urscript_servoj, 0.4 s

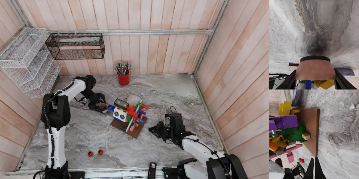R joints 12 61 18 0 -36 56, 230 -155 59, 41 70 -59, -29 -51 -81, 1. L joints -11 128 106 -68 28 -85, 400 147 47, -13 -46 -88, 96 -27 -1, 63. Camera -115 -55 858, 63 -1 -77, -3 -100 -1
servoj([0.2112, 1.0681, 0.3207, -0.0014, -0.6248, 0.9728]) # right
rq_move(252) # right
servoj([-0.1912, 2.2298, 1.8518, -1.1818, 0.4955, -1.4915]) # left
rq_move(106) # left

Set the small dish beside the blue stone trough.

rq_move(251) # right
servoj([-0.1959, 2.2261, 1.8580, -1.1765, 0.5202, -1.4956]) # left
rq_move(130) # left
